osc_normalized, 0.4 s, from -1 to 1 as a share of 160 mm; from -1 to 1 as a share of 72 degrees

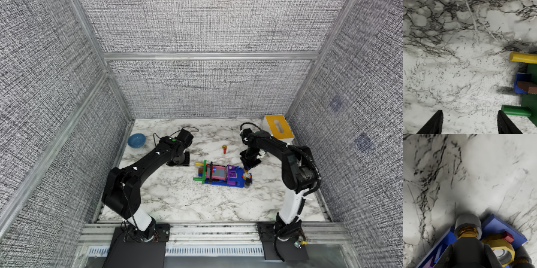R 319 -200 55, -7 2 -100, -86 -50 5, 30. L 300 164 132, 25 1 -97, 0 -100 -1, 54. Camera -138 52 897, 64 0 -77, 0 -100 -1

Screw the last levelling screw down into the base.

[-0.008, 0.005, 0.001, -0.024, 0.002, -0.329, 1.00, 0.000, 0.000, 0.000, 0.000, 0.000, 0.000, -0.15]
